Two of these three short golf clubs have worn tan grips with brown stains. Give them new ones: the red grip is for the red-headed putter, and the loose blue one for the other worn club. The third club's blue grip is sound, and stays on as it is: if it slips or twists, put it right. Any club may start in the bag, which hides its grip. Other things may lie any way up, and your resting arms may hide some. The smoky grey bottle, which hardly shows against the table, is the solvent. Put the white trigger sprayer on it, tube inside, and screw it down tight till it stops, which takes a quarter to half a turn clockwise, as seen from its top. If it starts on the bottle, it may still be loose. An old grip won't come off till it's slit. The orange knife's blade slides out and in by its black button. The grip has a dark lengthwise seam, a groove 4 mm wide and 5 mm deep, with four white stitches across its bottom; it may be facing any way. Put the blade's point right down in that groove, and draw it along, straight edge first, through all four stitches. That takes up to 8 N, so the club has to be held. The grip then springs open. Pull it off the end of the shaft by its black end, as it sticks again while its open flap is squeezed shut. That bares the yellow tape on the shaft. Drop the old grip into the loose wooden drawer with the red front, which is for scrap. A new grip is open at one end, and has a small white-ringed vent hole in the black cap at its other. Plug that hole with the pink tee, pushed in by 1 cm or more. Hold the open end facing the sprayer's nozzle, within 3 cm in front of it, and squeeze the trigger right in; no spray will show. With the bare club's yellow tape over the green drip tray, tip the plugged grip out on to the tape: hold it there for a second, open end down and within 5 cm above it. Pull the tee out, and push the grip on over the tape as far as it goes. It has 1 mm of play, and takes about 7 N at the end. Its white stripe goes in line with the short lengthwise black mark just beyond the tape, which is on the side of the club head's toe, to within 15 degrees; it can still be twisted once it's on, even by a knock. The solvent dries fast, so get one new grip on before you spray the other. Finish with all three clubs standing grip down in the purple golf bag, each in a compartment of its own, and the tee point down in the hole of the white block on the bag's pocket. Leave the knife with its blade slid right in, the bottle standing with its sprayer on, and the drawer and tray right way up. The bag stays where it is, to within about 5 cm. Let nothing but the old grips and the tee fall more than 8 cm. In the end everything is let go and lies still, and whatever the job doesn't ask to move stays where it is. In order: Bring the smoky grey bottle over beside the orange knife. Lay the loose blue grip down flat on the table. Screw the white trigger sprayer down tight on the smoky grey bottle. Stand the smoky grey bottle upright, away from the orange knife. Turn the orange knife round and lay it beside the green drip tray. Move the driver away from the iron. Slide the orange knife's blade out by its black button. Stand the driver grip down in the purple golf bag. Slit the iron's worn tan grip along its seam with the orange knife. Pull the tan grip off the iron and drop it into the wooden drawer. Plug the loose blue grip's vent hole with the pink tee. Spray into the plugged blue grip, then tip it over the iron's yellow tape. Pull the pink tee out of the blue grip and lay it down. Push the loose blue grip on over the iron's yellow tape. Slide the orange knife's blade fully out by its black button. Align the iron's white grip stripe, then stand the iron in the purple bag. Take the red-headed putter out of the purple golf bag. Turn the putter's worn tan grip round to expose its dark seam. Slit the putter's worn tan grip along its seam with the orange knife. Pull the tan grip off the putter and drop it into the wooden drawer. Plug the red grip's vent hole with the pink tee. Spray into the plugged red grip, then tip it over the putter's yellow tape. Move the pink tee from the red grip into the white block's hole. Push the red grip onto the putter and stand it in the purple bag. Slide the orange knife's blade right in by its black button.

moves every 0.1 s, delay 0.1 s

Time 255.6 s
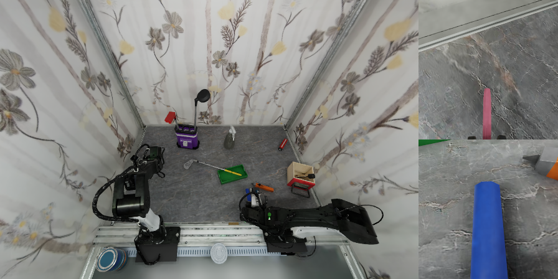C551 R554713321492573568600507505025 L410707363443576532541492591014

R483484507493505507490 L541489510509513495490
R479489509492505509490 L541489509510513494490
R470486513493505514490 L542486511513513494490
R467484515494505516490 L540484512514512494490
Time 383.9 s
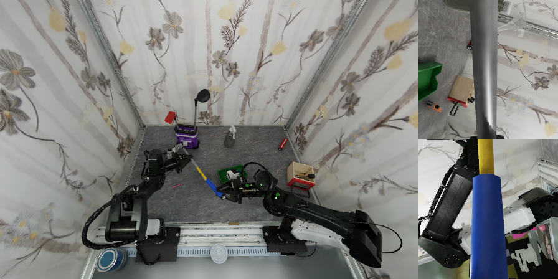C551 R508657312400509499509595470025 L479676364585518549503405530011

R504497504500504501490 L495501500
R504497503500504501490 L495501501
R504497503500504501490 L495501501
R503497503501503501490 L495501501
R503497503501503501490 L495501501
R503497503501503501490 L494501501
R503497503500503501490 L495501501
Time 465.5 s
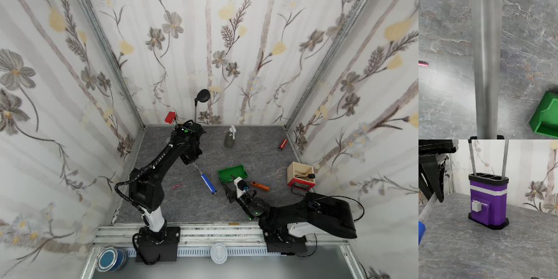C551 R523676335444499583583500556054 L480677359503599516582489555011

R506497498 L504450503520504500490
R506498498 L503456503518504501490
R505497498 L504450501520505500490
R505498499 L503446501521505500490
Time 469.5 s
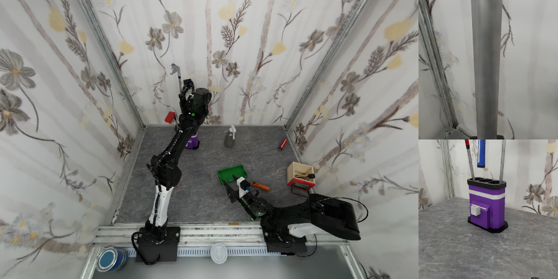C551 R524675334444497583583501556054 L462620425439508579579508560011

L499495502507499499490
L499496501507499498490
L498489499508499498490
L497483497510499497490
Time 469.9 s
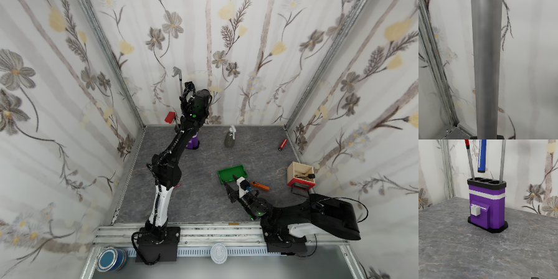C551 R524675334444497583583501556054 L462625426439509578579511561011

L497480496510499497490
L497477495510500497490
L496474495510500497490
L496474494510499497490
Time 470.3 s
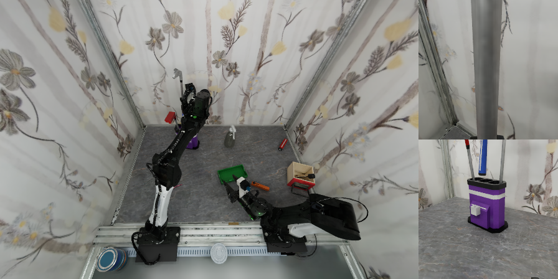C551 R524675334444497583583501556054 L463627427439509578579511561011

L496473494510500497490
L496473494510500497490
L496473494510500497490
L496473493509500497490
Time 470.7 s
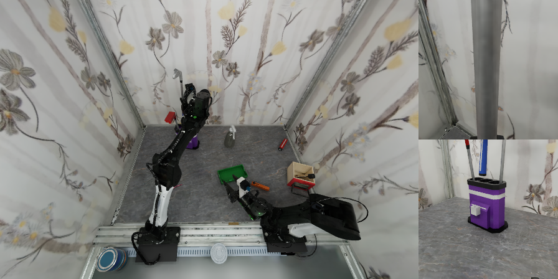C551 R524675334444497583583501556054 L462627427438508578579510561011

L496472493509500497490
L497472493509500497490
L496472493509500497490
L497472493509500497490
L497472493509500497490
L496472493509500497490
L496472493509500497490
L497472493509500497490
L500500500500500500490
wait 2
L500494500503500499490
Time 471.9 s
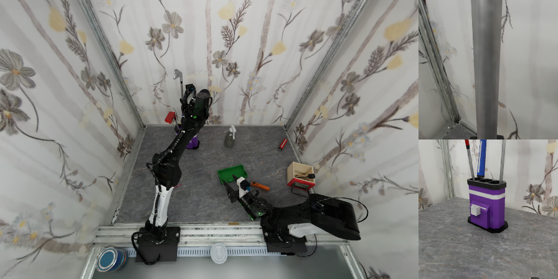C551 R524675334444497583583501556054 L462629427438510578578514560011

L500494501503500499490
L500498500501500499490
L500500500500500500490
hold
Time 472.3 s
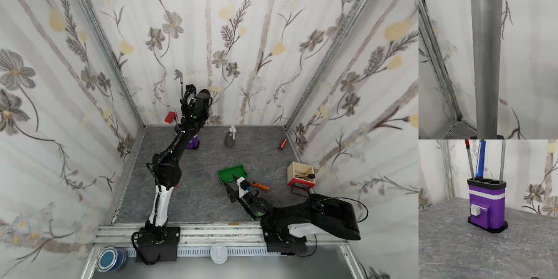C551 R524675334444497583583501556054 L462630426438512578578516560011

L500496501
L500495501503500499490
L501494501504500499490
L501495501504500499490
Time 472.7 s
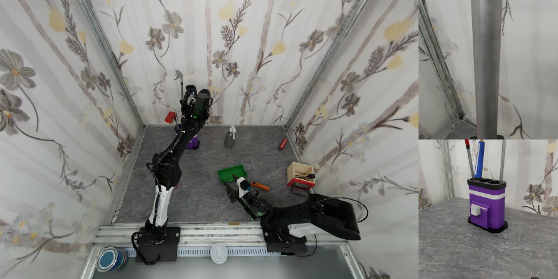C551 R524675334444497583583501556054 L462630426438512578578517560011

L501494501504500499490
L500494501504500498490
L500494501504500498490
L500494501504500499490
L500493501504500499490
L500494501504500499490
L500493501504500498490
L500493501504500498490
L500493501504500499490
L500493501504500499490
L500493501504500499490
L500493501504500498490
L500493501504500498490
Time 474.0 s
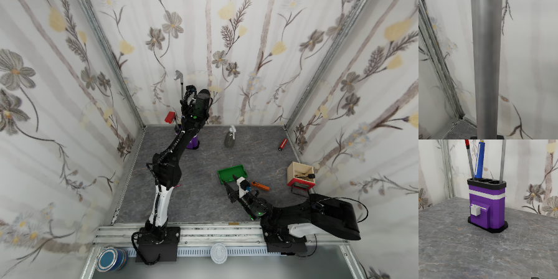C551 R524675334444497583583501556054 L462630426438512578578517560011

L500494501503500499490
L500494501503500499490
L500494501503500499490
L500494501503500499490
L500494501503500499490
L500494501503500499490
L500494501503500499490
L500495500
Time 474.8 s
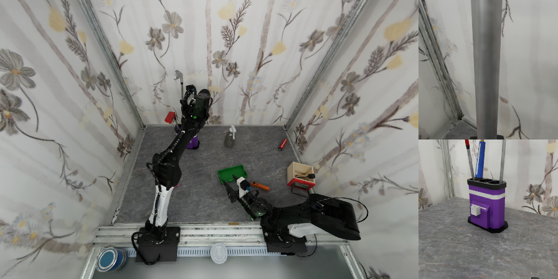C551 R524675334444497583583501556054 L462630427438511578578515560011

L500496500
L500497500
L500498500
L500498500
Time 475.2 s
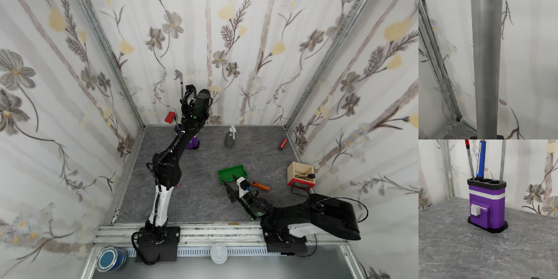C551 R524675334444497583583501556054 L462629427438511578578514560011

L500498500
L500498500
L500498500
L500498500
L500498499
L500498499
L500498499
L499491498503500499490
L499486497505500498490
L499486497505500498490
L499487497504500499490
L498489497
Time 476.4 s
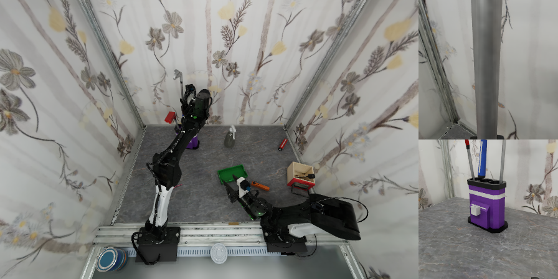C551 R524675334444497583583501556054 L462628427438509578579511561011

L498490496
L498491496
L498488496503500499490
L498485495504500499490
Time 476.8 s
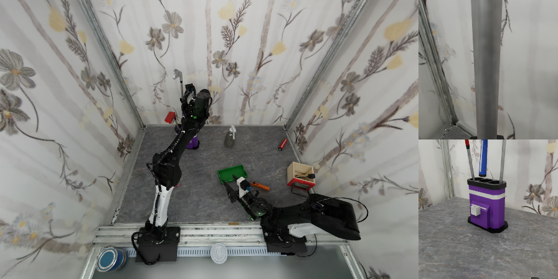C551 R524675334444497583583501556054 L462628427438508578579510561011

L497482494505500499490
L497480494505500499490
L497481493505500499490
L497480493505500498490
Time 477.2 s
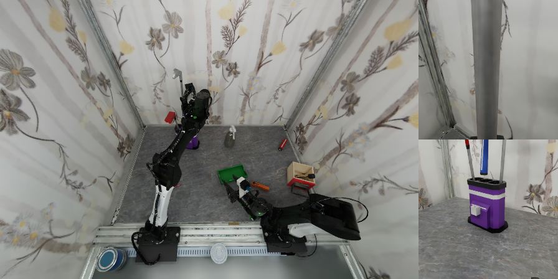C551 R524675334444497583583501556054 L463626427439506579579508561011

L496478492506500498490
L496478492505499498490
L496478492505500498490
L496480492504500499490
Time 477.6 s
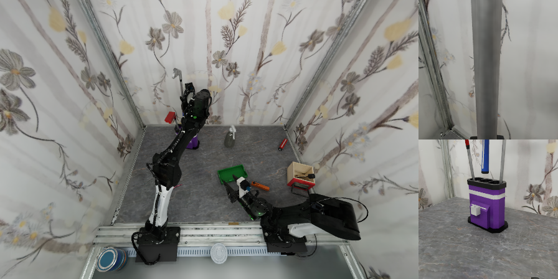C551 R524675334444497583583501556054 L463624427439505579579506561011

L496484492503500499490
L496485492
L497485492
L496485492
